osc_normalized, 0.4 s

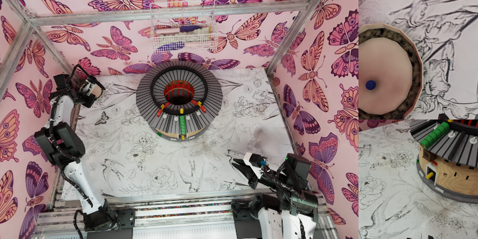R 158 -199 211, 55 75 -36, 81 -59 1, 12. L 584 442 68, 56 -14 -81, -52 -82 -23, 27. Camera 25 7 869, 44 -2 -90, -6 -100 -1

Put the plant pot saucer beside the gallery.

[0.000, 0.000, 0.000, 0.000, 0.000, 0.000, 0.75, 0.000, 0.003, -0.002, -0.010, 0.007, -0.005, 0.39]
